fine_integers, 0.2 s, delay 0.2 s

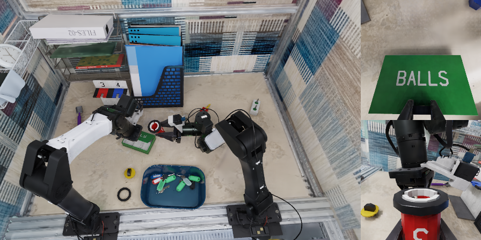R 316 44 141, 2 100 5, 98 -3 18, 40. L 325 152 97, 29 -12 -95, -40 -91 0, 22. Camera -148 -19 889, 56 -3 -83, -6 -100 0
31604,4433,14116,-11082,-12925,-13808,3996,32499,15155,9675,29745,-6290,4893,2206

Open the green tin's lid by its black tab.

31604,4434,14115,-11082,-12924,-13806,0,32140,15597,10524,30595,-6228,1473,2038
